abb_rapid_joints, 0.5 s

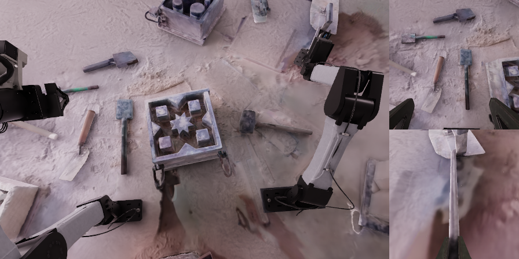R joints -16 144 93 14 13 10, 587 -519 8, 68 -43 -59, -53 -85 1, 11. L joints 14 78 101 -84 6 10, 278 360 348, 49 1 -87, 3 -100 1, 92. Camera 60 26 773, 28 -2 -96, -7 -100 0
T_ROB_R: MoveAbsJ [-15.9,144.3,92.6,14.2,13.2,9.6], vmax, fine, tool0;
T_ROB_R: g_MoveTo 11.4;
T_ROB_L: MoveAbsJ [13.8,77.5,100.5,-84.0,6.4,10.4], vmax, fine, tool0;
T_ROB_L: g_MoveTo 92.2;

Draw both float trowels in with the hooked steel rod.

T_ROB_R: MoveAbsJ [-20.1,128.8,67.6,24.2,7.7,5.4], vmax, fine, tool0;
T_ROB_R: g_MoveTo 0.0;
